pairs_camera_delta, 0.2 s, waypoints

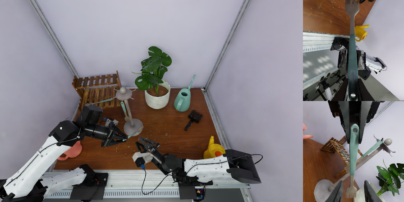R -61 201 637, -75 -59 30, 50 -80 -33, 34. L -126 175 596, 84 36 41, 49 -82 -29, 15. Camera 892, -1 -62 -78

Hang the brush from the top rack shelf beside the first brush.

R: position x=-19 y=-11 z=+6 rotation rx=-1.5 ry=-1.6 rz=+0.0 grip=+1 | L: grip=-15
